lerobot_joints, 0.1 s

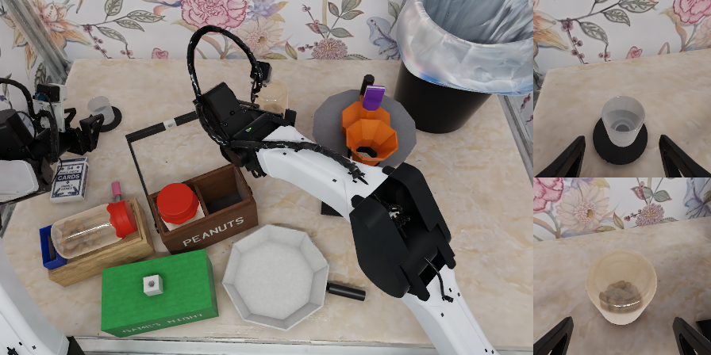R joints 45 140 119 -28 48 40, 508 27 117, 84 -21 -50, -25 -97 0, 94. L joints 24 128 67 37 37 15, 536 432 63, 92 -25 -31, -27 -96 0, 70. Camera 3 -1 710, 51 3 -86, 3 -100 -2
{"right_j1.pos": 44.6, "right_j2.pos": 140.1, "right_j3.pos": 119.4, "right_j4.pos": -27.7, "right_j5.pos": 47.8, "right_j6.pos": 39.8, "right_grip.pos": 98, "left_j1.pos": 23.6, "left_j2.pos": 128.0, "left_j3.pos": 67.2, "left_j4.pos": 36.9, "left_j5.pos": 37.2, "left_j6.pos": 14.6, "left_grip.pos": 74}

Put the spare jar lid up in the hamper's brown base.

{"right_j1.pos": 44.3, "right_j2.pos": 140.7, "right_j3.pos": 119.9, "right_j4.pos": -27.4, "right_j5.pos": 47.2, "right_j6.pos": 39.2, "right_grip.pos": 99, "left_j1.pos": 23.6, "left_j2.pos": 128.0, "left_j3.pos": 67.2, "left_j4.pos": 36.9, "left_j5.pos": 37.2, "left_j6.pos": 14.6, "left_grip.pos": 74}
